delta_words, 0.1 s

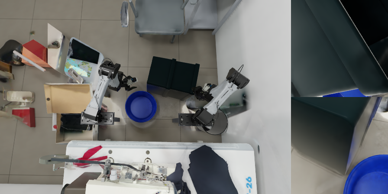R -94 1286 328, 76 63 18, 23 0 -97, 72. L 400 1234 255, -30 83 47, 53 55 -65, 43. Camera 1705, 0 99 16, 100 0 0

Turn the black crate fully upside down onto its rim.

R right 14 down 16 near 3 ccw 1 open 1 L right 15 up 10 away 5 tipnear 7 cw 12 tipright 4 close 9
